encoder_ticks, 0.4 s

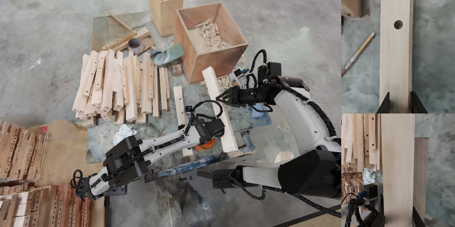R joints -8 89 73 -62 -46 -1, 321 -226 189, 25 70 -67, 7 -71 -71, 28. L joints -68 129 105 -62 -24 -71, 231 -87 53, 39 10 -91, 8 -99 -8, 24. Camera 57 12 735, 36 -4 -93, -5 -100 2
1954,3064,2880,1339,1521,2032,28,1278,3517,3237,1338,1779,1244,24

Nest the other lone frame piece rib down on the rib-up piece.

1951,3060,2881,1338,1514,2026,0,1278,3522,3218,1342,1710,1234,40
